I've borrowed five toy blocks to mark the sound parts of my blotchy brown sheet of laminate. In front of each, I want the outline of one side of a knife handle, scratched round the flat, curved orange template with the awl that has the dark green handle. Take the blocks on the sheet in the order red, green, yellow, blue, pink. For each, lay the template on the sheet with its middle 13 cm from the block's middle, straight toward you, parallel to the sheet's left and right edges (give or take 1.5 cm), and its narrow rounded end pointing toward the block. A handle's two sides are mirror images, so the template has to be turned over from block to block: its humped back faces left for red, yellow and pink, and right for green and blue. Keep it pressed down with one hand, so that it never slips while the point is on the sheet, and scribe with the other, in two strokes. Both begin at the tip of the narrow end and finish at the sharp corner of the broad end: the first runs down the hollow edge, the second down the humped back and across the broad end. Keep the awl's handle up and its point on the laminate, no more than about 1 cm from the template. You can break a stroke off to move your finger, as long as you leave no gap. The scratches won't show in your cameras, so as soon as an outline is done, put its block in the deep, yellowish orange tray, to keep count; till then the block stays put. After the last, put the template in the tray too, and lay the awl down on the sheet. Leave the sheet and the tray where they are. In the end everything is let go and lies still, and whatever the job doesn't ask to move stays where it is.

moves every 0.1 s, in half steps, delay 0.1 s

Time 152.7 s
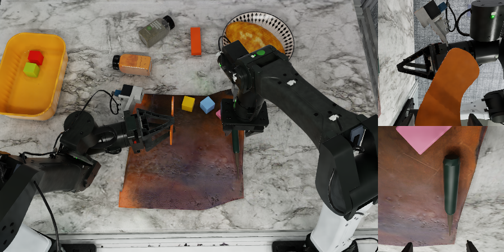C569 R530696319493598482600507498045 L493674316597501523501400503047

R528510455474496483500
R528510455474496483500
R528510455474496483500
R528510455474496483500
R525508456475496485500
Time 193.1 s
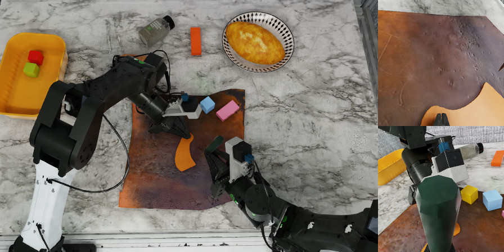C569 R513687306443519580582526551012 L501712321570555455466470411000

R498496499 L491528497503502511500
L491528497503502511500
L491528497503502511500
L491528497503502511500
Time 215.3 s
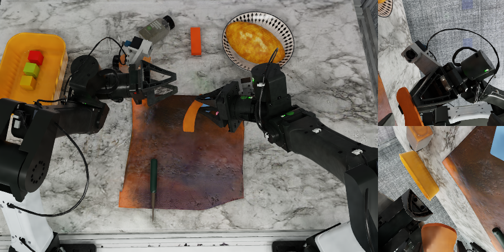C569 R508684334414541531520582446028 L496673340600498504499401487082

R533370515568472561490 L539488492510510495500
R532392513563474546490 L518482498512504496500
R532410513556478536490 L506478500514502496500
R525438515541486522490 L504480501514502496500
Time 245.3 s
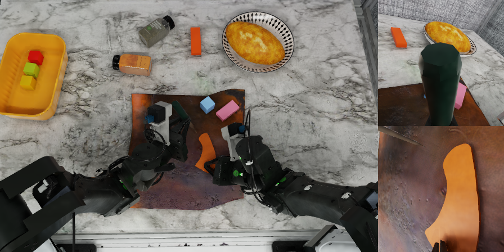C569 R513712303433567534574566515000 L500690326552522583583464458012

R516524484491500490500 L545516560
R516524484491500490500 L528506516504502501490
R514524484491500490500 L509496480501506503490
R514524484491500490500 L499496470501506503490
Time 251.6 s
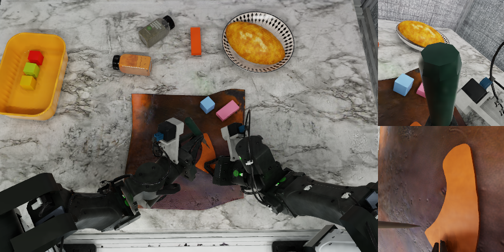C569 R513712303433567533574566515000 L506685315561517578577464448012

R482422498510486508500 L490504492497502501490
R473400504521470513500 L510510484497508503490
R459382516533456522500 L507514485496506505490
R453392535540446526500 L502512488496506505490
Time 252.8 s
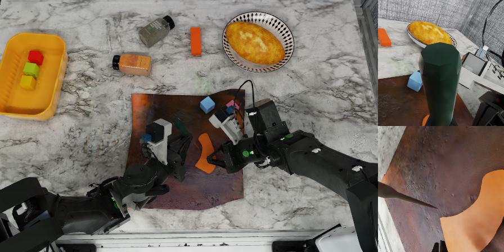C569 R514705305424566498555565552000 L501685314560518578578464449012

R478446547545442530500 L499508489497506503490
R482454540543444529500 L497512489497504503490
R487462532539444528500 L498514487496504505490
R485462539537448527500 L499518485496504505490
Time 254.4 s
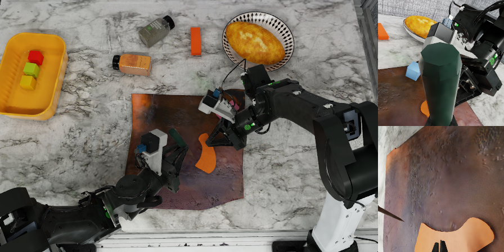C569 R513705316424560473519559579000 L499686308562519576576465446012

R485470533518500515500 L502516494496504505490
R491480520514500509500 L502514494497504503490
R494488511509500505500 L502512494
R498490506 L501512496
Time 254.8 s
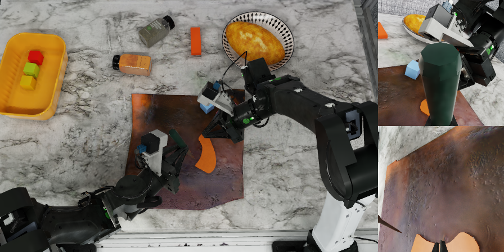C569 R511702321420556478515554583000 L499687308563520575576465445012

R499492502 L501510498
R500494500 L500508500
R501496498 L500508500
L500506500
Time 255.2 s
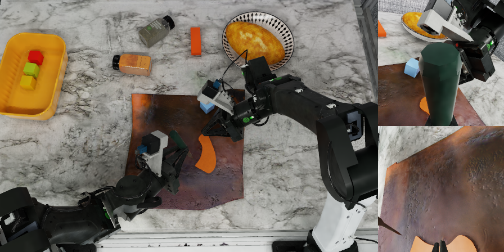C569 R511701321420556479514552584000 L499687307564520574576465445012

hold
R501504496
R501504496
R501504496
R501504496
R501504496
R501502496
R501502496
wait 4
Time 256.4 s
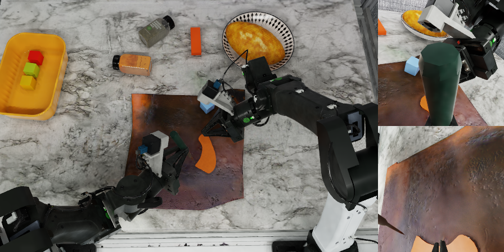C569 R511701321420556479514552584000 L499688307564521574576465445012

R497520509506500502500 L528504516
R494538517511500504500 L559508532
R496554513508500503500 L575500540
R497568509502500501500 L575480540505500491490
R502568501495500496500 L563476534505500491490
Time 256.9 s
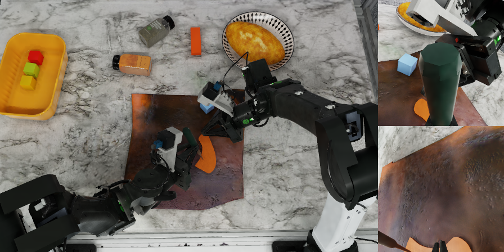C569 R510703322419555482513548586000 L507692311563524574576466445012

R506562494492500493500 L557486532504500493490
R511552493493500489500 L544502527501500498490
R515550494492502485500 L534514524499498502490
R515550492492502485500 L515526511496500505490
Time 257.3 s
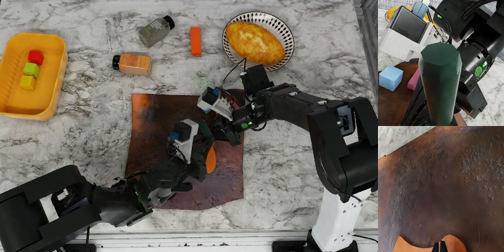C569 R511709321419556480514550585000 L514691315564522574576465445012

R515548492492502487500 L502534501496500507490
R511540493492500491500 L493534496495500509490
R508534494494500494500 L488532492495500509490
R506530496493500496500 L486538491494500511490
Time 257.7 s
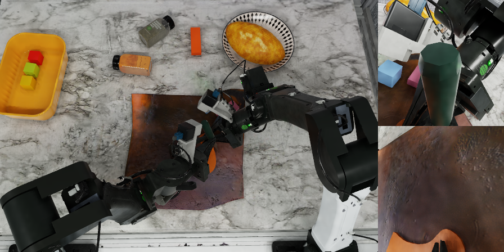C569 R512711321421559480516550585000 L515695316563524573576466445012

R506530496493500496500 L485544489492500512490
R506528496493500496500 L487546489491500514490
R506528496493500496500 L488546485491502514490
R506528496493500496500 L493530477494504513490
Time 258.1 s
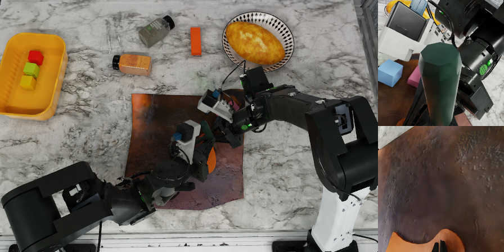C569 R512711321421559480516551585000 L515695315564523574576466445012

R506528496496500494500 L499514466495508509490
R506528496496500492500 L496514461495508509490
R509526499499500491500 L496514456494510511490
R509524499499500489500 L494514460495510509490
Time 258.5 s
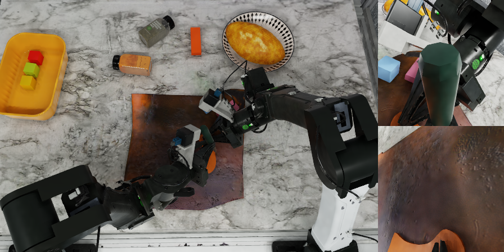C569 R512711321419555479515553583000 L515695312565523573575466444012

R509524499501500490500 L494514462495510509490
R509526499502500488500 L491514465495510509490
R509524499502500488500 L489514465495510509490
R509526499502500488500 L484516467494508511490
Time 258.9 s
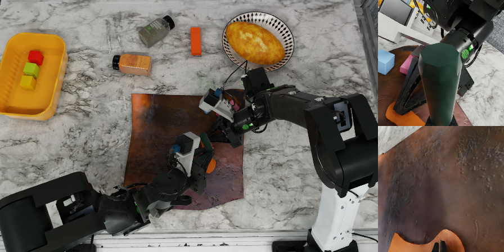C569 R512711321419555479515554583000 L515695308567524571574466442012

R509526499502500488500 L481514468494508511490
R509526499502500488500 L478514472494506511490
R509526499502500488500 L475514475497506509490
R509526499502500488500 L473514485497502509490
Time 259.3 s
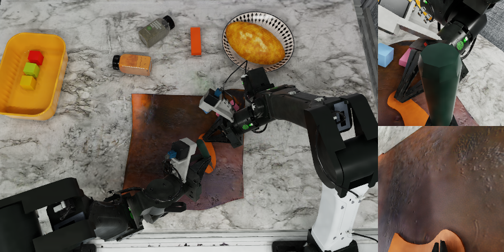C569 R512711321419555479515554583000 L512695304568525569573467440012

R509524499502500488500 L473514493497500509490
R509526499502500488500 L471514499497498509490
R509526499502500488500 L469514504497496509490
R509524499502500488500 L468514506497496509490
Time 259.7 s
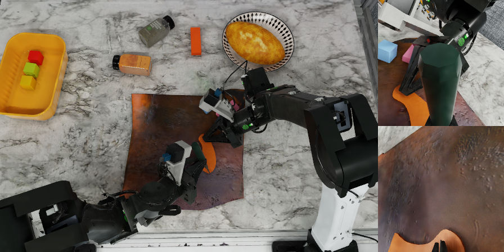C569 R512711321419555479515554583000 L510695302568526568573466440012

R509526499502500488500 L466514512497494509490
R509526499502500488500 L461514516497492509490
R509526499502500488500 L458514518499490510490
R509526499502500488500 L455514521499490510490
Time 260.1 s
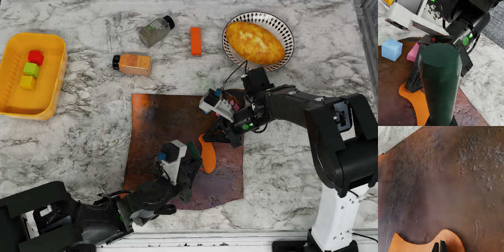C569 R512711321419555479515554583000 L507695303568527568573465441012

R509524499502500488500 L455514521499490510490
R509526499502500488500 L454514523498488512490
R509526499502500488500 L455514521500488513490
R509524499502500488500 L459514520500488513490
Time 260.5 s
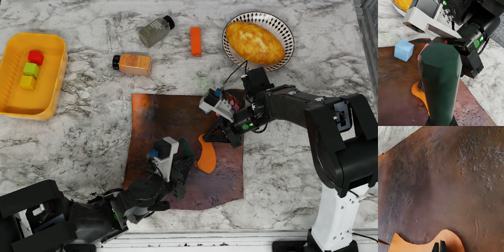C569 R512711321419555479515554583000 L503695305566527570575465444012

R509526499502500488500 L461514521501488511490
R509526499502500488500 L473516525498488512490
R509526499502500488500 L482520530498488512490
R509524499502500488500 L486500529502490507490
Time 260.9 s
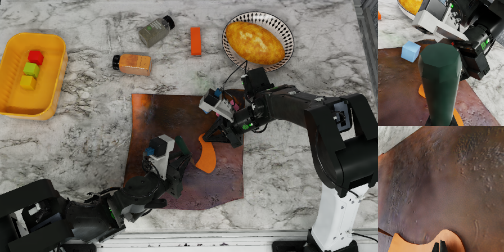C569 R512711321419555479515554583000 L501695306564527571576465445012

R509524499502500488500 L489480528506490502490
R509526499502500488500 L481470519507492498490
R509524499502500488500 L474460515509490497490
R509524499502500488500 L479454506510494495490
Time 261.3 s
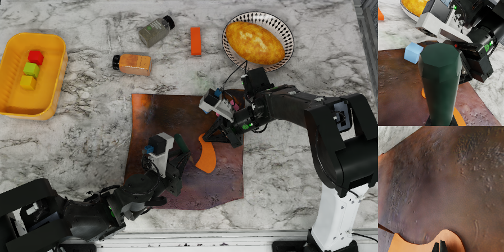C569 R512711321419555479515554583000 L500694307563527572577465446012

R509524499502500488500 L487458496509498492490
R509524499502500488500 L492472497506498496490
R509524499502500488500 L494484500
R509524499502500488500 L494486504
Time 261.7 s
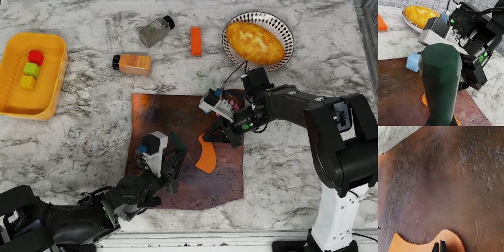C569 R512711321419555479515554583000 L498690307563523574576464446012

R509524499502500488500 L494486504
R509524499502500488500 L494486504
R509524499502500488500 L494484504
R509524499502500488500 L494486504
R509524499502500488500 L497492503
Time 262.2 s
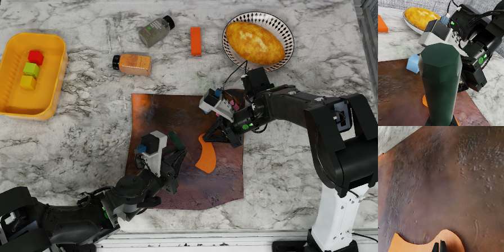C569 R512711321419555479515554583000 L498688307563522574576464446012

R509524499502500488500
R509524499502500488500
R509524499502500488500
R509524499502500488500
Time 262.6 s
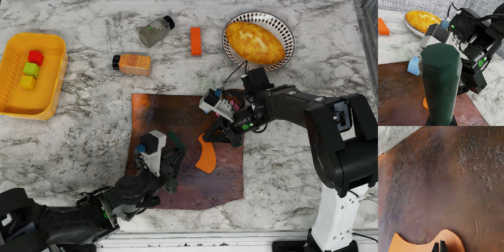C569 R512711321419555479515554583000 L498688307563522575577465446012

R509524499502500488500
R500498506506498496500 L484524490492504516490
R490472511511498506500 L468548481482506534490
R486452510509496511500 L443560468471510556490
R481434506507496517500 L422568463461512573490
R491416503504496512500 L405558457452512587490
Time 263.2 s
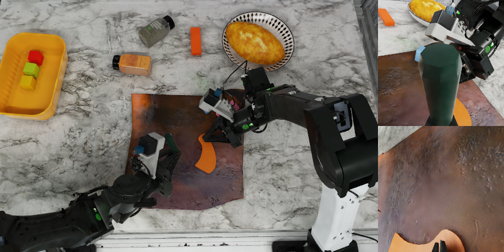C569 R512711321419555479515554583000 L493690305560534572580472446012

R501400498502498507500 L400546452447516596490
R527394503502506488500 L411538451440518598490
R552398507502516469500 L413538452435520599490
R583414511504536444500 L420536454433522592490
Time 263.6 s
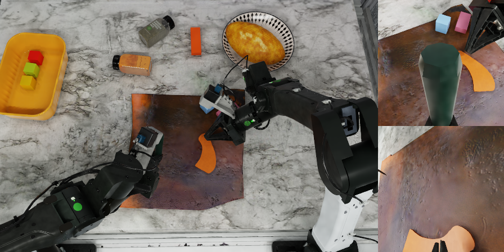C569 R514705320422559478518554582000 L483689303545566561584493446012

R606432512503554427500 L424532456432522585490
R611432514510572425500 L428528457428522577490
R613432517518582428500 L433520461426520570490
R607428513525590437500 L436520464421518564490
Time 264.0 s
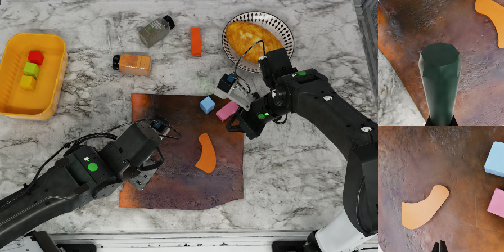C569 R528695323445583498553537576000 L476690302518592535578509438012

R599422514534590448500 L438520464419518559490
R579434503534580461500 L449526477421514552490
R562446498531568470500 L458530486426510545490
R535458495524546485500 L476548502444504530490
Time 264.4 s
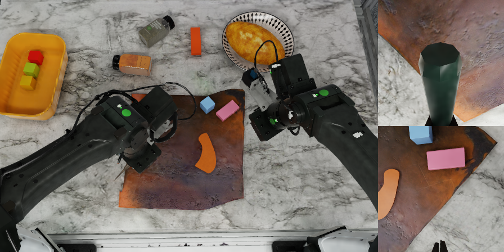C569 R542687323476594526585507552000 L471694304493600504571508430012

R515462492520526496500 L489562513459500520490
R497464495515510505500 L490572505473496512490
R487464496513500511500 L492578497483494507490
R484466499511498512500 L489566488485494506490
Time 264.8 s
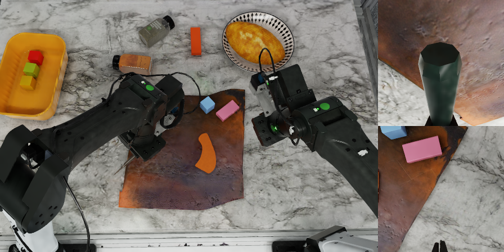C569 R546686321487594532591498542000 L470704308483598489569504428012

R484468499511498512500 L484558478485494508490
R485468499511498512500 L481540475482494509490
R485468501511498512500 L480526470482494509490
R485468501511498512500 L482516473482494509490
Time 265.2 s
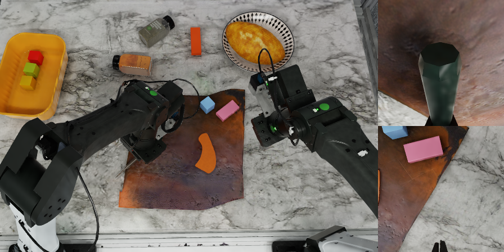C569 R545686320487594532591498542000 L470711308482598487570504428012

R485468501511498512500 L482512473485494508490
R487472502509498511500 L483512475485494508490
R489482503506498508500 L483512475485494508490
R491492503503500505500 L483510475485494508490
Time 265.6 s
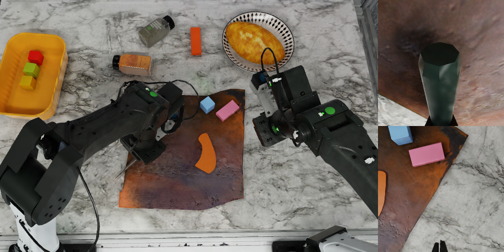C569 R545683320484592536590499543000 L469712308482597487570503428012

R494496504 L483510475485494508490
R496498505 L482508477485494508490
R499498504 L485506480487496506490
R499498504 L490500486492496506490
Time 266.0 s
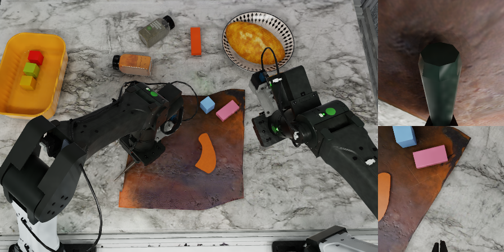C569 R544682320483592536590500543000 L468713306480597483570502429012

L495498490
L497498495
hold
hold
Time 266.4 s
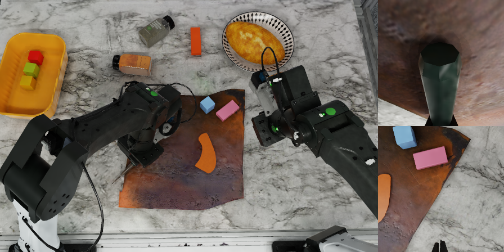C569 R544682320483592536590500543000 L467713304479596480571501430012

hold
L502500501501502498532
L502500501501502498532
L500492500500502500526
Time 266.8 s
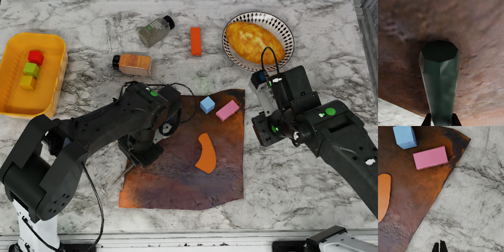C569 R544682320483592536590500543000 L467713304479596479572501430029

L499484497
L499460497
L503434499501504496500
L525414519508512484500
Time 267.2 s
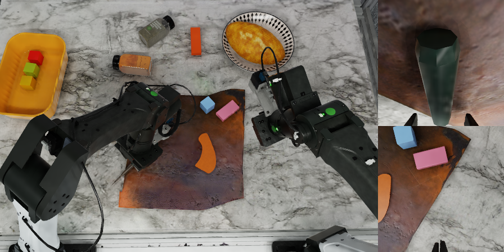C569 R544682320483592536590500543000 L466712303477595477572501430041

L549402537514518471500
L588422572519530456500
L616450596522538446500
L640468619530548441500
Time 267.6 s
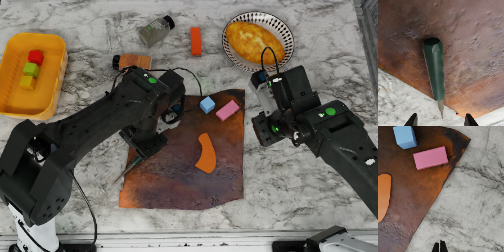C569 R544682320483592536590500543000 L474701309488598484566496425041

L652484631536552436500
L655486636540554437500
L654476638544554437500
L639478627541548446500
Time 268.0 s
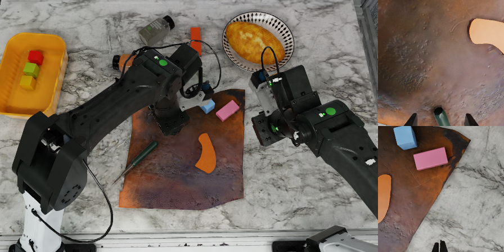C569 R544682321483591537590500543000 L490699324509599495549491413041

L619486610539540454500
L584494583527526469500
L557496563520514479500
L537488546516508484500
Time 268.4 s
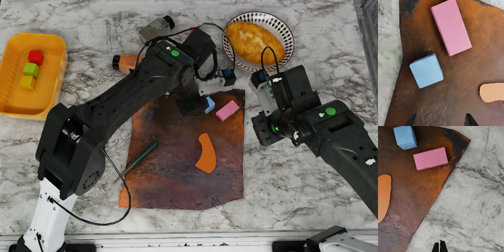C569 R544682321483591536590500543000 L507700338528596505530496405041

L528482537513504485500
L521480530513504487500
L522480528513504487500
L522480528513504487500
L522480528513504487500
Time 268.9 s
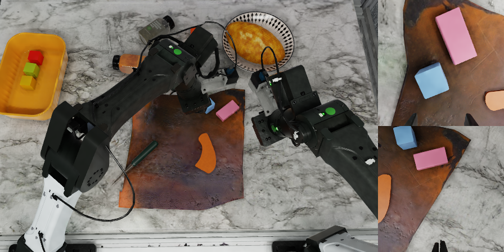C569 R544682321483592536590500543000 L508701340529595505529496404041

L519482525510502489500
L515486520507502492500
L509494510
L504500501
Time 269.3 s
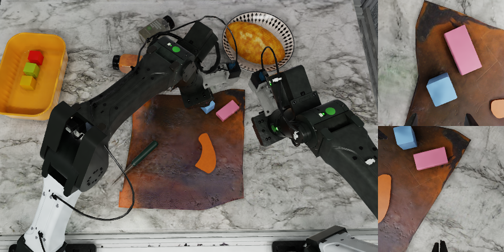C569 R544682321483592536590500543000 L511698344535593510527500404041

L499506497
L497508495
L497506497
L497506497
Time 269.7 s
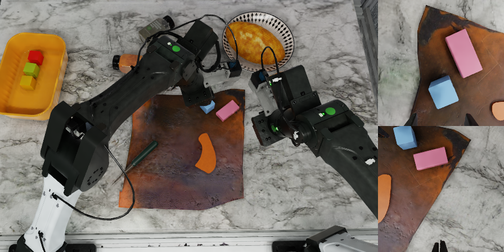C569 R544682321483592536590500543000 L512698344535593510527500404041

L497504497
L499502497
L499502497
L499502497
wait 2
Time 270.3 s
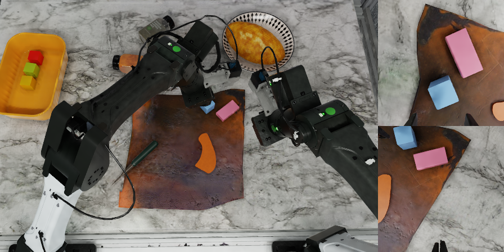C569 R544682321483592536590500543000 L511698344535593510527500404041

hold
L504504506503496499527
L512508515506492496527
L518524516508490494515
L520540517508488496500
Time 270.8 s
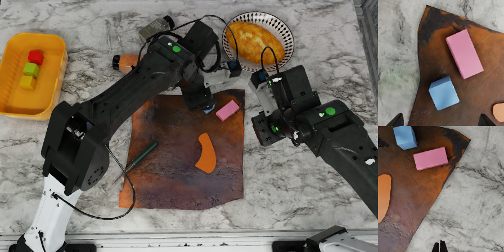C569 R544682321483592536590500543000 L512698344536593510527500404066

L516558508504490499500
L515562505504490501500
L511558499501494503500
L510550495501498503500
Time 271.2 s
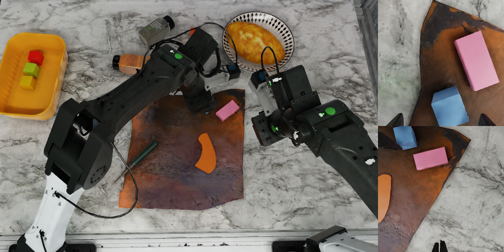C569 R544682321483592536590500543000 L513706346536593512532500405066

L506534494501498503500
L503524492501498504500
L504514495
L503512497
